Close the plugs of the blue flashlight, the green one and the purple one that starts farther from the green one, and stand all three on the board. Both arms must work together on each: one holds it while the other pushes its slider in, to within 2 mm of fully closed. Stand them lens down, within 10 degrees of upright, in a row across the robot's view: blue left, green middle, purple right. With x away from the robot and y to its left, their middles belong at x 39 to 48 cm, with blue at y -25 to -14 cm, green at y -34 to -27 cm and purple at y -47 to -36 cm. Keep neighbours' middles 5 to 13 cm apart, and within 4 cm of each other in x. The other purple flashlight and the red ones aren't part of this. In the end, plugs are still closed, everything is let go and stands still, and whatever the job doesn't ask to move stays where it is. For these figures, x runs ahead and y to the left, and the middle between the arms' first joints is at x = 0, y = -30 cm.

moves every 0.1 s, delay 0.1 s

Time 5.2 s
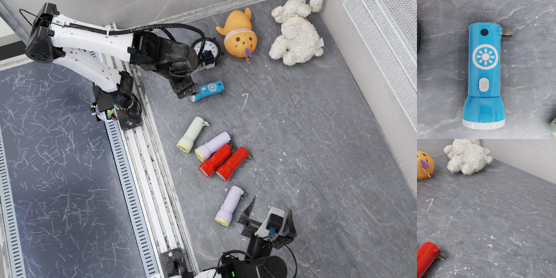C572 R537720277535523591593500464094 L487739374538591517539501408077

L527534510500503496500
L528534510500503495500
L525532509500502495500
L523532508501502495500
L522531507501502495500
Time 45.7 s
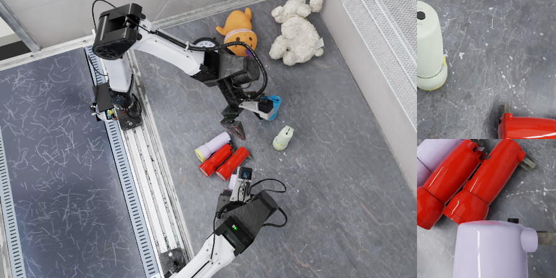C572 R514738289497579562599512490037 L531736333548564440439475424093

R507466545524474500490 L479443493475512466500
R506467541523476499490 L480444494478511467500
R504471533521480500490 L484446495481509470500
R503473527519482500490 L488447494484508471500
R503476522517484500490 L490449494486508473500
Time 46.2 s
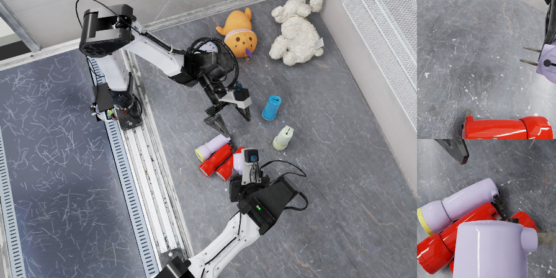C572 R518732303478565572598513518037 L520732332553536423430468437093

R502478519515486500490 L491453495488507475500
R501480515513488501490 L492458497490506477500
R499482512511489502490 L493464498492505480500
R499484510509491502490 L493469498494504482500
R499485509510491503490 L494470497493504482500
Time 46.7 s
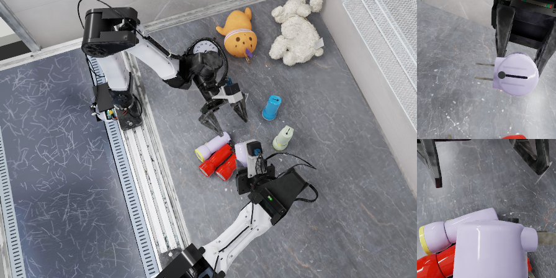C572 R519728309469557576594509532037 L517726330552519417422470445093

R499486509510490503490 L494472496492504482500
R500486509511489503490 L494473495492504482500
R500487506509491503490 L494471497494503483500
R498487503508494503490 L495469499497503483500
R497488501506496503490 L495470499499502485500
